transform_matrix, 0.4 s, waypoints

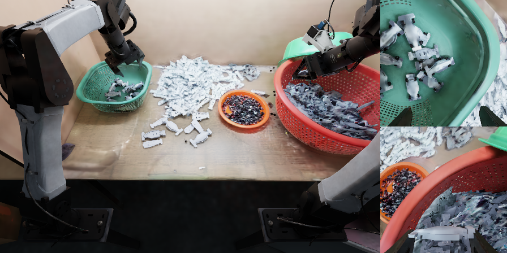R 402 -378 185, 47 28 -84, 39 -92 -9, 62. L 505 210 132, 32 -3 -95, 58 -79 22, 75. Camera -84 -11 549, 60 0 -80, 0 -100 0
right matrix: 0.796 0.386 0.466 0.402 0.282 -0.918 0.279 -0.378 0.536 -0.091 -0.840 0.185; gripper: 0.062
left matrix: 0.754 0.576 0.316 0.505 0.615 -0.787 -0.033 0.210 0.230 0.219 -0.948 0.132; gripper: 0.075

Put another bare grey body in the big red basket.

right matrix: 0.938 -0.060 0.341 0.349 -0.013 -0.990 -0.139 -0.535 0.346 0.126 -0.930 0.196; gripper: 0.055
left matrix: 0.698 0.671 0.248 0.523 0.667 -0.736 0.114 0.250 0.259 0.086 -0.962 0.069; gripper: 0.076
